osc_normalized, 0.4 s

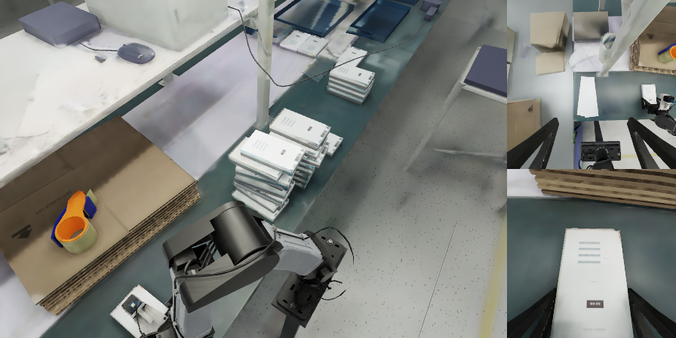R 250 -40 23, 68 -2 -73, 0 -100 2, 93. L 275 357 422, 50 -2 -87, -2 -100 1, 95. Camera -44 -4 834, 35 -53 -77, -82 -57 1

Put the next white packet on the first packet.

[0.009, 0.006, 0.080, 0.061, -0.035, -0.003, -1.00, 0.000, 0.000, 0.000, 0.000, 0.000, 0.000, -1.00]
